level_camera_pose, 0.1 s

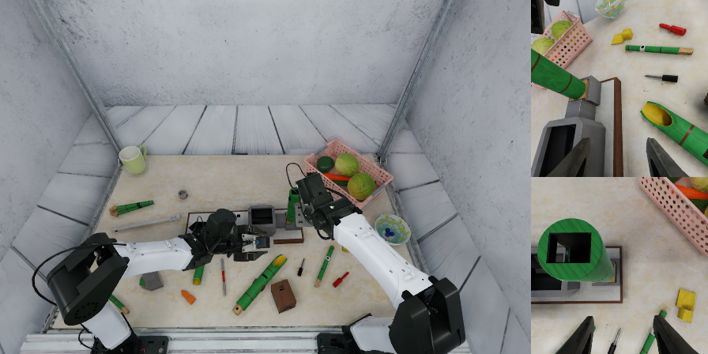R 127 699 454, -3 82 58, 100 1 4, 53. L -8 773 396, 79 53 29, 3 45 -89, 53. Camera 881, 0 76 65, 100 0 0
R532675364497582558600501504053 L498693349579553529503545411053

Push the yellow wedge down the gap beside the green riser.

R539682361500579561600501498052 L498693349579553529503545411052
